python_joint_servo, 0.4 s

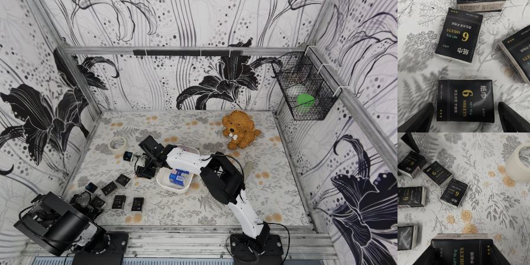R joints 55 126 98 -24 -19 -25, 279 187 104, 8 67 -74, 100 -7 5, 56. L joints 61 71 22 -42 32 92, 142 386 21, 47 -24 -85, -50 -87 -3, 81. Camera -142 -84 888, 63 1 -77, 1 -100 0
right.servo_j([0.955, 2.196, 1.716, -0.420, -0.324, -0.444])
right.gripper.move(0.056)
left.servo_j([1.070, 1.233, 0.391, -0.732, 0.561, 1.604])
left.gripper.move(0.081)

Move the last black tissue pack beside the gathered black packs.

right.servo_j([0.985, 2.266, 1.743, -0.395, -0.344, -0.437])
right.gripper.move(0.042)
left.servo_j([1.072, 1.251, 0.396, -0.752, 0.565, 1.617])
